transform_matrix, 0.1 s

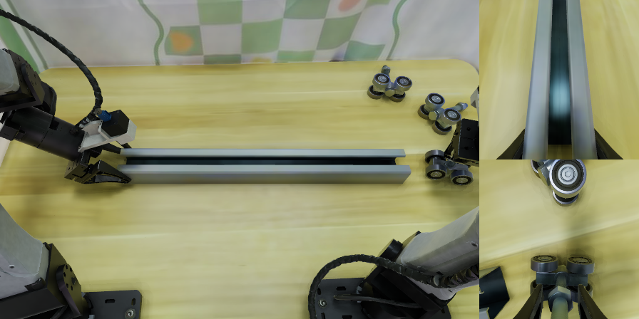R 224 -423 60, 36 -9 -93, -28 -96 -1, 36. L 252 177 26, -3 -71 -70, -100 4 1, 55. Camera -87 -3 554, 54 -4 -84, -5 -100 2
right matrix: 0.892 -0.277 0.357 0.224 -0.262 -0.961 -0.091 -0.423 0.368 -0.013 -0.930 0.060; gripper: 0.036
left matrix: -0.022 -0.999 -0.030 0.252 -0.703 0.037 -0.710 0.177 0.711 0.005 -0.703 0.026; gripper: 0.055

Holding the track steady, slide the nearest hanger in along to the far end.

right matrix: 0.895 -0.276 0.350 0.224 -0.259 -0.961 -0.094 -0.422 0.362 -0.006 -0.932 0.064; gripper: 0.037
left gripper: 0.013
